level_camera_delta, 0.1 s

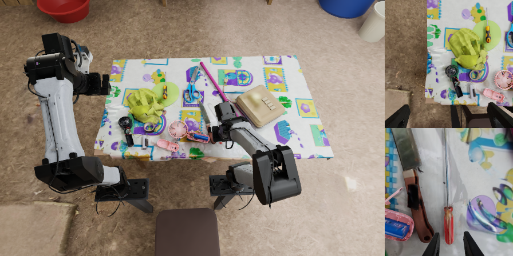R 142 846 411, 0 95 32, 100 -3 9, 30. L -326 573 453, -1 88 47, 100 -1 4, 95. Camera 885, 1 88 47, 100 -1 0

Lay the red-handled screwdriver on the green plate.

R496505500491498502499 L500500500
